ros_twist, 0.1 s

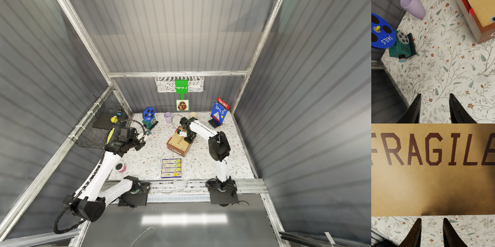R 311 -97 110, -1 -1 -100, 87 -50 -1, 29. L 269 245 228, 63 -14 -77, -68 -57 -45, 36. Camera -135 -67 901, 63 1 -78, -2 -100 -2

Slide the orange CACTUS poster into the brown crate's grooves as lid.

right_twist: {linear: {x: -0.063, y: -0.094, z: 0.136}, angular: {x: 0.00, y: 0.00, z: 0.00}}
right_gripper: {position: 0.030}
left_twist: {linear: {x: 0.000, y: 0.000, z: 0.000}, angular: {x: 0.00, y: 0.00, z: 0.00}}
left_gripper: {position: 0.036}
